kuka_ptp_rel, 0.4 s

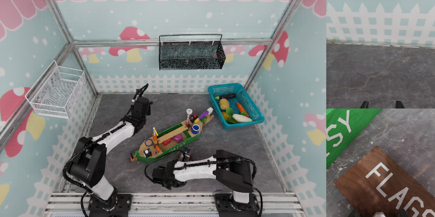R joints 77 110 65 -59 45 108, 177 -63 52, 64 -34 -69, -43 -90 4, 36. L joints -25 94 63 4 -28 -11, 465 175 210, 90 10 -42, 9 -100 -4, 24. Camera -118 47 886, 63 0 -78, 0 -100 0

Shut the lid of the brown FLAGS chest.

R: PTP_REL {A1 2.41, A2 -0.65, A3 3.54, A4 -5.73, A5 -1.52, A6 3.34}
R: GRIP(36.5)
L: GRIP(23.9)
